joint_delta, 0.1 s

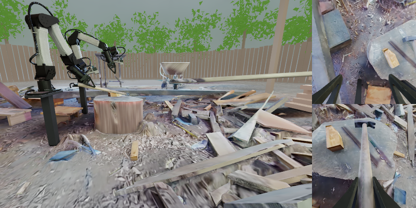R joints 70 90 31 -7 40 44, 198 -44 298, 70 7 -71, 23 -96 14, 29. L joints -1 81 58 -48 0 -7, 307 266 396, 34 -1 -94, 11 -99 5, 93. Camera 523 -1158 404, 12 97 -22, 99 -12 0

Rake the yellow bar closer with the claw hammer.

R520583535627595554471 L500500500500500500501
